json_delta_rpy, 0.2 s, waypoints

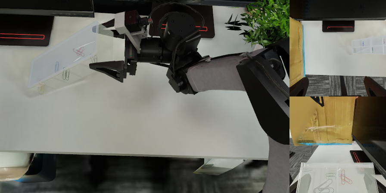R 349 75 177, 4 100 2, 100 -4 3, 90. L 273 353 328, 50 -1 -87, -2 -100 0, 92. Camera 1 19 705, 40 -8 -91, -3 -100 7

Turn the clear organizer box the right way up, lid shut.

{"right": {"position": {"x": -18.8, "y": -32.6, "z": -55.2}, "rotation": {"roll": -15.2, "pitch": 4.9, "yaw": 0.3}, "grip": 0.95}, "left": {"position": {"x": 0.0, "y": -0.1, "z": 0.1}}}
